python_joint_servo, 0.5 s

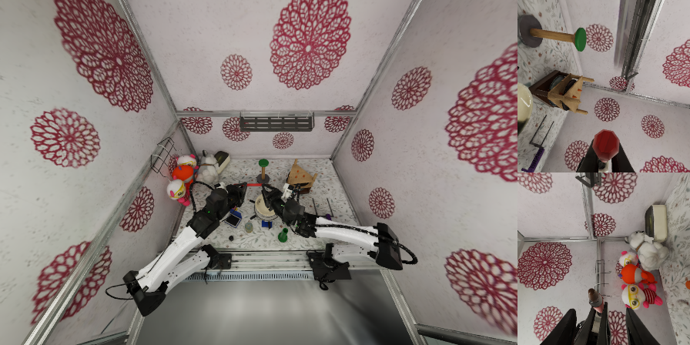R joints 65 73 49 23 30 91, 242 31 327, 82 57 0, 0 0 -100, 43. L joints -38 48 49 -15 -7 -99, 260 122 333, 83 -51 -21, 25 0 97, 12. Camera -129 58 897, 64 0 -77, -1 -100 -1
right.servo_j([1.133, 1.266, 0.851, 0.395, 0.530, 1.596])
right.gripper.move(0.043)
left.servo_j([-0.670, 0.833, 0.860, -0.258, -0.129, -1.732])
left.gripper.move(0.012)

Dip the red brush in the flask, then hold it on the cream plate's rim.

right.servo_j([1.121, 0.884, 0.697, -0.050, 0.304, 1.665])
right.gripper.move(0.000)
left.gripper.move(0.000)
